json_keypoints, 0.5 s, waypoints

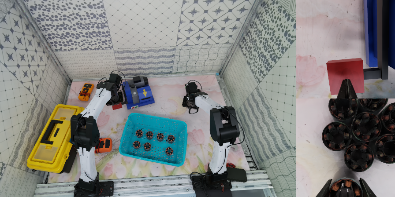R 465 -277 41, 40 -13 -91, -34 -94 -2, 42. L 467 199 116, 29 5 -96, 14 -99 -1, 2. Camera -108 22 995, 56 -2 -83, -6 -100 -1
{"right": {"points": [417.4, -261.5, 149.4, 476.1, -247.4, 41.1, 454.9, -305.9, 39.9]}, "left": {"points": [431.9, 193.4, 230.2, 468.3, 188.0, 115.5, 465.2, 209.9, 115.6]}}

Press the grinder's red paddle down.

{"right": {"points": [419.4, -261.9, 136.4, 473.1, -253.0, 26.5, 455.8, -300.9, 25.9]}, "left": {"points": [431.8, 193.2, 230.4, 468.3, 188.1, 115.6, 465.2, 209.8, 115.8]}}
